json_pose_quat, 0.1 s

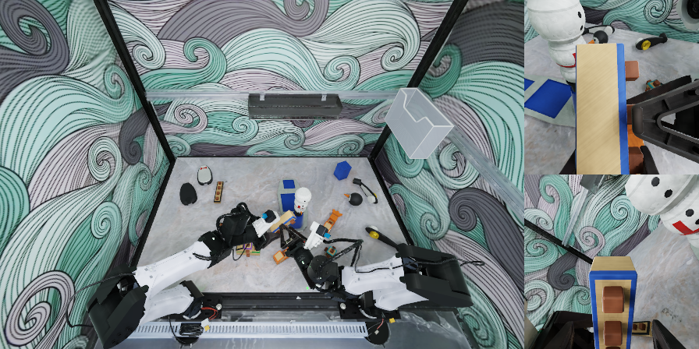R 203 -23 190, 91 42 1, 24 -51 -83, 59. L 209 17 167, 38 -83 -42, -91 -42 0, 43. Camera -138 68 869, 66 -1 -75, 0 -100 0
{"right": {"position": [0.203, -0.023, 0.190], "rotation": [0.460, -0.677, 0.188, -0.543], "gripper": 0.059}, "left": {"position": [0.209, 0.017, 0.167], "rotation": [0.291, 0.709, -0.455, 0.454], "gripper": 0.043}}

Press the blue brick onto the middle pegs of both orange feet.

{"right": {"position": [0.203, -0.018, 0.188], "rotation": [0.458, -0.681, 0.185, -0.541], "gripper": 0.058}, "left": {"gripper": 0.000}}
